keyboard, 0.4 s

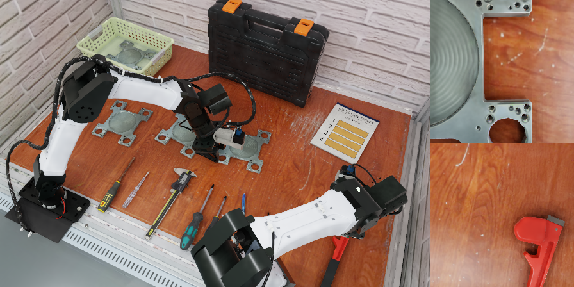R 273 760 351, 10 91 41, 97 0 -25, 55. L 8 867 612, 36 92 -12, -31 0 -95, 47. Camera 882, 0 80 60, 100 0 0

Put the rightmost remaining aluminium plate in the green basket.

L> r2 x47
